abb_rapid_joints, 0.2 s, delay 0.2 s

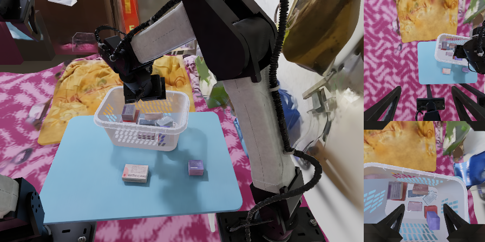R joints 42 121 86 -33 31 37, 408 20 157, 58 -18 -80, -7 -98 17, 75. L joints 11 78 97 -85 6 12, 273 266 404, 43 -3 -90, -3 -100 1, 94. Camera -166 -11 576, 73 -10 -67, -9 -99 5
T_ROB_R: MoveAbsJ [42.2,121.2,86.0,-33.5,31.5,36.9], vmax, fine, tool0;
T_ROB_R: g_MoveTo 75.2;
T_ROB_L: MoveAbsJ [11.5,77.7,97.3,-84.9,6.4,11.8], vmax, fine, tool0;
T_ROB_L: g_MoveTo 93.7;

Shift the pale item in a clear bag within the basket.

T_ROB_R: MoveAbsJ [42.3,123.8,85.3,-25.5,35.9,36.3], vmax, fine, tool0;
T_ROB_R: g_MoveTo 76.0;
T_ROB_L: g_MoveTo 93.5;
